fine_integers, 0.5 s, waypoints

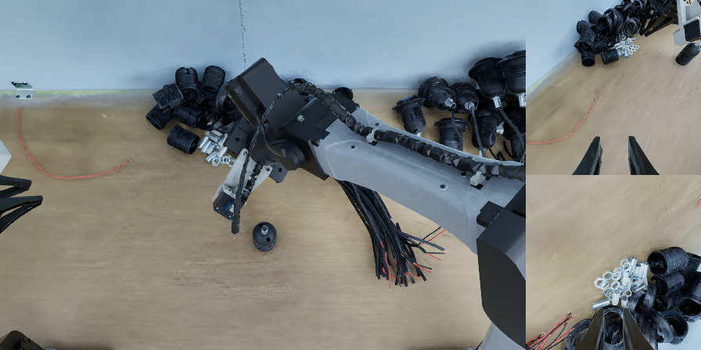R 329 27 60, 26 39 -88, 41 78 47, 18. L 224 298 169, 49 -59 -64, -77 -64 1, 26. Camera 54 -5 687, 35 0 -93, 0 -100 0
32913,2697,6010,7034,28115,6845,1842,22393,29769,16913,23210,-10823,10748,2615

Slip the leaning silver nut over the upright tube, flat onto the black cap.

32427,2069,6136,16526,25197,8134,1780,22391,29768,16886,23211,-10814,10734,2560
